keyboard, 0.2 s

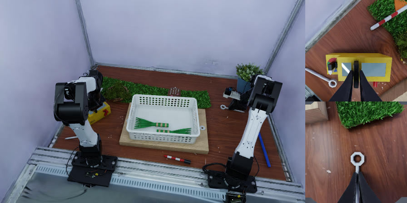R 464 868 826, -49 86 15, 31 2 95, 8. L -298 807 753, -22 94 25, 74 0 67, 16. Camera 882, 1 71 71, 100 -1 0

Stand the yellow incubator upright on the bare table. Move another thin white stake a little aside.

R> d1 x8 L> z24
